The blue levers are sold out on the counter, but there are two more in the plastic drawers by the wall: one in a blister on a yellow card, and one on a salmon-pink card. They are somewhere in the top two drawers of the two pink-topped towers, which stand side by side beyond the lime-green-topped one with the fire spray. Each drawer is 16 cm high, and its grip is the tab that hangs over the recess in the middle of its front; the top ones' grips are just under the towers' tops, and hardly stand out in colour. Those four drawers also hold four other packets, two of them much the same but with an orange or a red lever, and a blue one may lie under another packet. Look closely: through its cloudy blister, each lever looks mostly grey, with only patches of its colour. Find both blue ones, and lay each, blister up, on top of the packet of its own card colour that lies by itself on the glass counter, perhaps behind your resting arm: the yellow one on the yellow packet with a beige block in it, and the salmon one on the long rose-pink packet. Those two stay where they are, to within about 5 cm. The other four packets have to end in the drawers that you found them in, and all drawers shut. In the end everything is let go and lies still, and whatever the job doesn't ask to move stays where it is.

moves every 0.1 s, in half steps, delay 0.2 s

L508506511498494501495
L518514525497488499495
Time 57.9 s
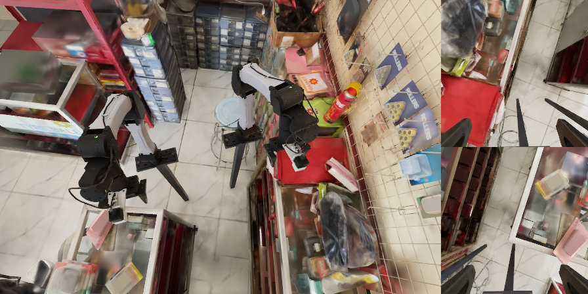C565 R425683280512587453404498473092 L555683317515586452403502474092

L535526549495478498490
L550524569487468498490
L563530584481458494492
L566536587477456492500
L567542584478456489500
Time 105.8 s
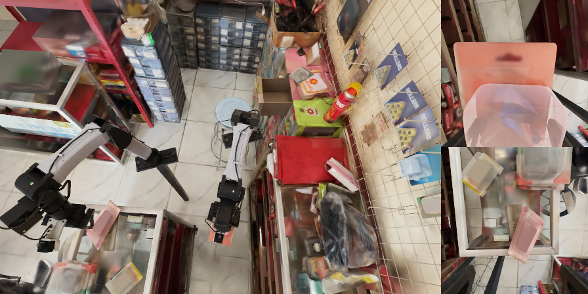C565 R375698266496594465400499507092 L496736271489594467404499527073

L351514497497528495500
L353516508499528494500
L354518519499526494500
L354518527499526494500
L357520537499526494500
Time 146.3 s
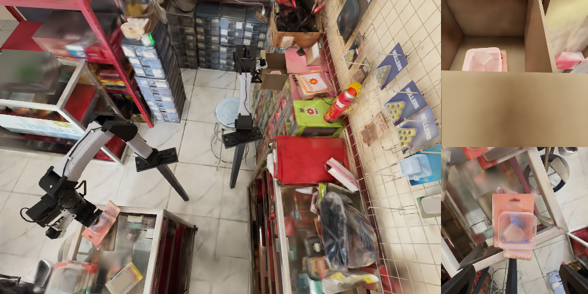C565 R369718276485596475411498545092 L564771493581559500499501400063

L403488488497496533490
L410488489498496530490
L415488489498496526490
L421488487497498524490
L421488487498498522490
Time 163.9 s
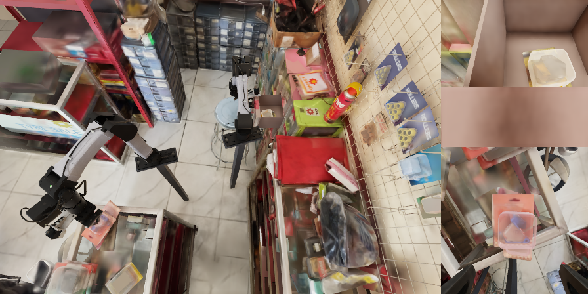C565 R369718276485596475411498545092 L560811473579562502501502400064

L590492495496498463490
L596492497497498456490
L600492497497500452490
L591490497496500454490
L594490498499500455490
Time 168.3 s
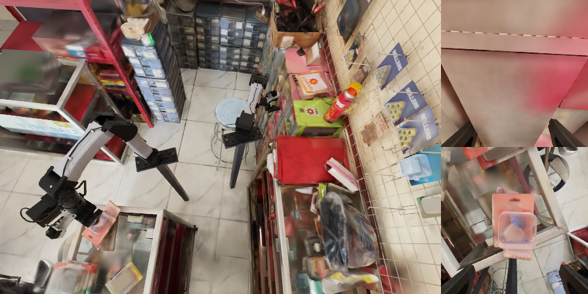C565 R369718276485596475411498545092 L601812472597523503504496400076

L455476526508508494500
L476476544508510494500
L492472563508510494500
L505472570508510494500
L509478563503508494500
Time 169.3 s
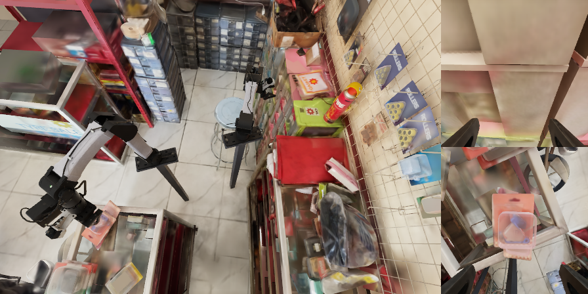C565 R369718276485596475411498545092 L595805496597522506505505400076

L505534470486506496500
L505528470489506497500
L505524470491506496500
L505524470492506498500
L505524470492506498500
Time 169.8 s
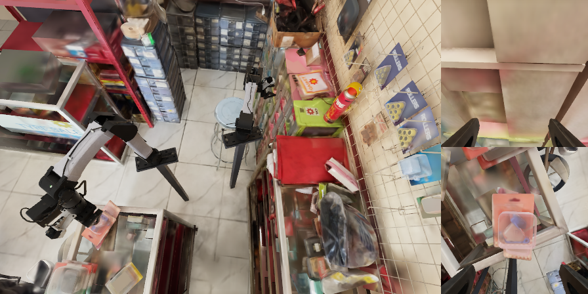C565 R369718276485596475411498545092 L596806497597522506505503400076

L505522475494506497500
L501514481495504496500
L501502493
L501492502
L501490506
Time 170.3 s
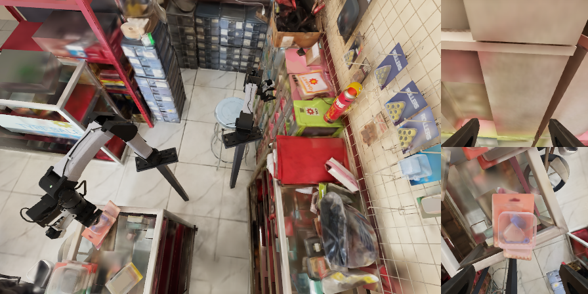C565 R369718276485596475411498545092 L596810493598521502503497400076

L499492507506500499500
L499492507
L499494507
L501494506
L500494504
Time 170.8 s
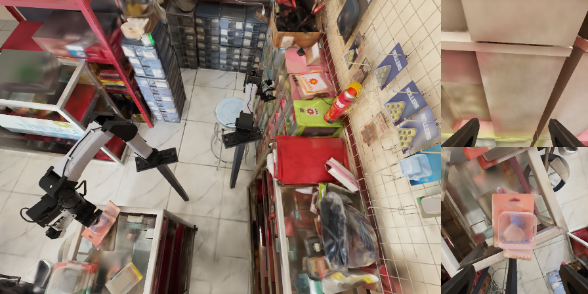C565 R369718276485596475411498545092 L596809493598520502503497400076

L500496504
L500496504
L500496504
L500496504
L500496504
L499496503
L500496504
L500496504
L499496503
L504496503
L509496500503502501500
L518496500503504501500
L523496501504506500500
L523496501
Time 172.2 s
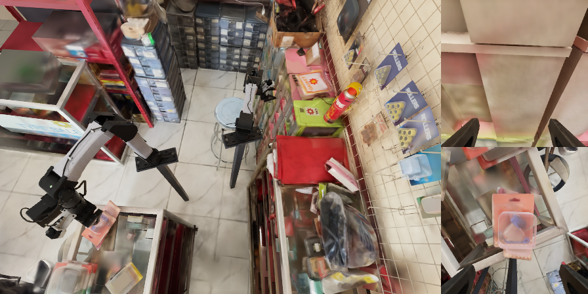C565 R369718276485596475411498545092 L597809493598520502502499400076

L520502496
L518510491498504501500
L522510491
L528508492500506500500
L532510492500506500500
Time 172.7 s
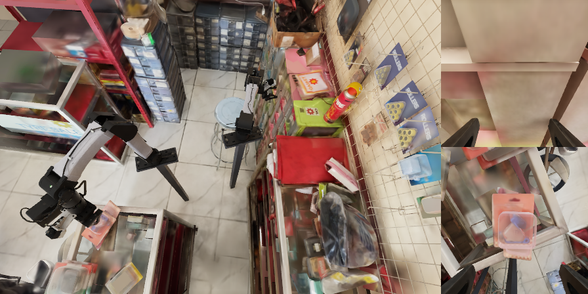C565 R369718276485596475411498545092 L599808494598520501500503400076

L531510490
L529512487
L528512485
L530512484
L528512485
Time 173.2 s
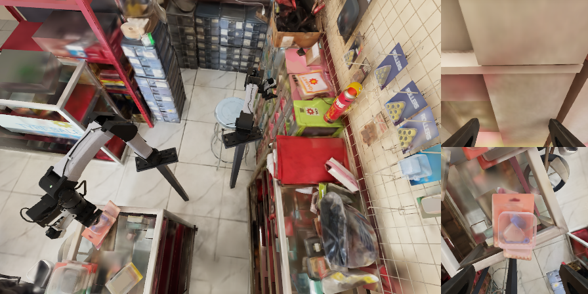C565 R369718276485596475411498545092 L599807495598519501500504400076

L528514485
L530512484
L530512484
L519514485496502502500
L513514486495500503500
L508512485495498503500
L503514485492498502500
L497514486490496503500
L491514487488494504500
L486512487487494505500
L489508492488494504500
L495502498493494504500
L498500501495496503500
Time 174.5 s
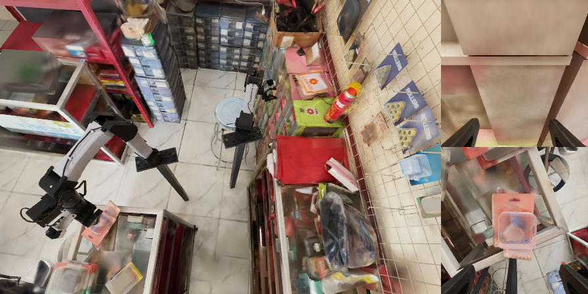C565 R369718276485596475411498545092 L598809493598519500500502400076

L497498504495496503500
L497498504495496503500
L497498504495496503500
L497498504495496503500
L498496505
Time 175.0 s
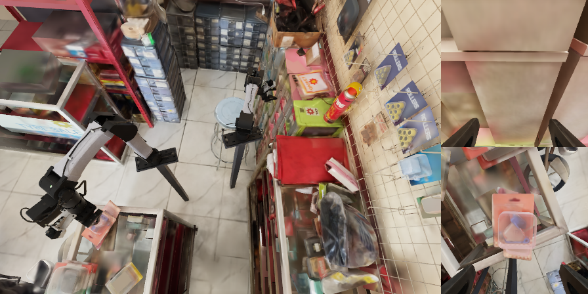C565 R369718276485596475411498545092 L598809492598519500500501400076

L499494507
L501494506
L499496503
hold
hold
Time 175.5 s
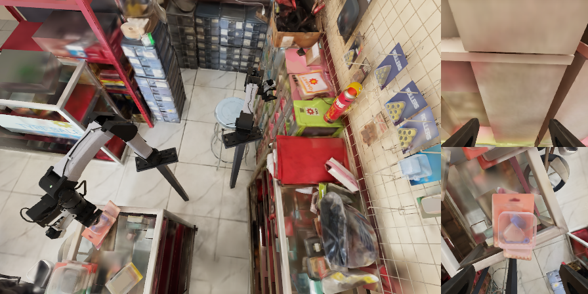C565 R369718276485596475411498545092 L598809493598521501502499400076

hold
L504502495
L510502493
L515502494500504500500
L517498498504504498500
L521496500508506498500
L526496502508506498500
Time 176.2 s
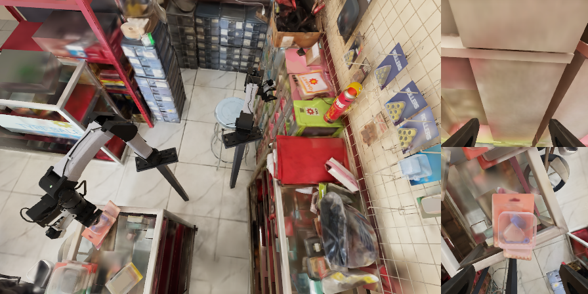C565 R369718276485596475411498545092 L598809492598521502502497400076

L529498503510506497500
L527500504510506497500
L525504505510506497500
L517508502508504498500
L512514496
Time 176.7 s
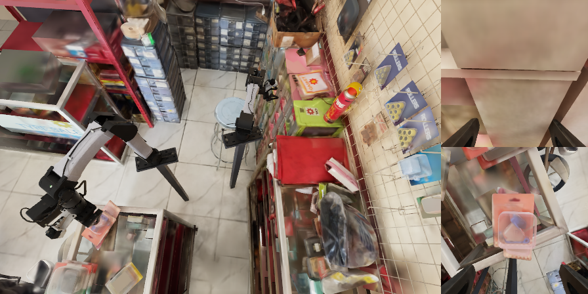C565 R369718276485596475411498545092 L601807493598520500500500400076

L508518494
L506518494
L506518494
L506518494
L506518494
L504516495
L502516495
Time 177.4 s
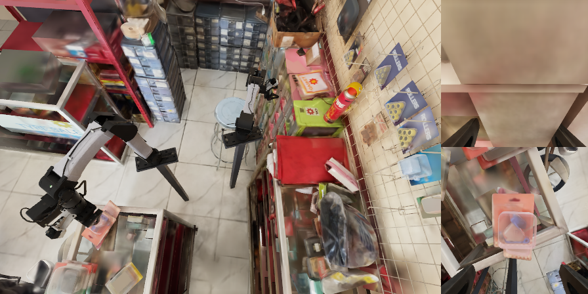C565 R369718276485596475411498545092 L603807494598519499498502400076

L498514496
L497510495
L498508496
L498504496
L498504496
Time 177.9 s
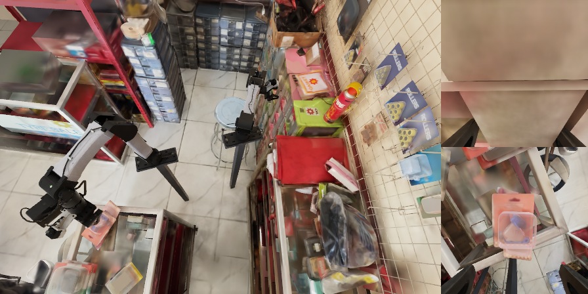C565 R369718276485596475411498545092 L603808494598519499498503400076

L498504496
L498502496
L498502496
L498502496
L498502496
L498502496
L498502496
L498502496
L498502496
L500502496
L500502496
L500502491494496501492
L499502489488490502492
L500500491489490501484
L503490505494492501484
L496484502495498498484
L487484500495500498484
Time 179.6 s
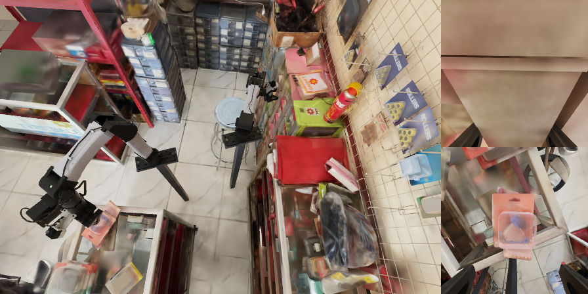C565 R369718276485596475411498545092 L602811492598521503502502400064

L462484500494500501492
L442486497495502503492
L417486497493502513492
L399484497495502521490
L392486494495502530490
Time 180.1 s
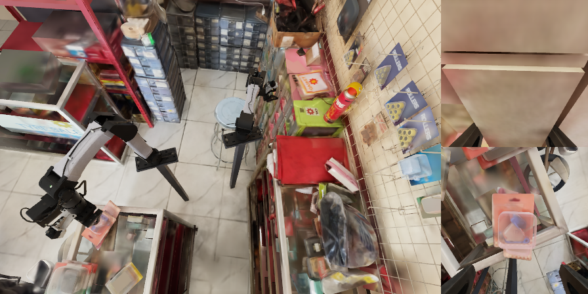C565 R369718276485596475411498545092 L600811492597523503503501400064

L399488492497502533490
L403488492498502539490
L403488492497504542490
L400488492497504545490
L398490491497504545490
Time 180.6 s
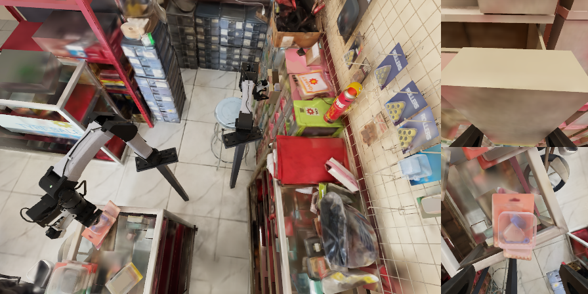C565 R369718276485596475411498545092 L582811493593537503503501400064

L393490491496504548490
L391490490497504549490
L388490489497504549490
L387488487496506552490
L409488487497506542490
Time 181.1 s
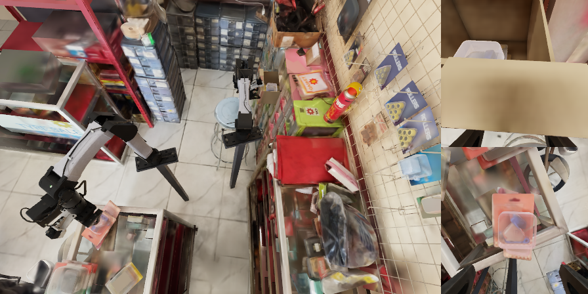C565 R369718276485596475411498545092 L567811493584554504504501400064

L412488488496506536490
L417488488496506531490
L418488487497506529490
L425488486496506527490
L429488486497506524490
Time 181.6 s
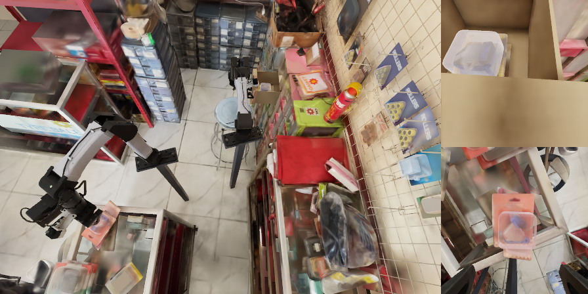C565 R369718276485596475411498545092 L556811493576565504504501400064

L436488486497508520490
L430488487497508520490
L425488486497508520490
L420488486497506520490
L416488486496506518490
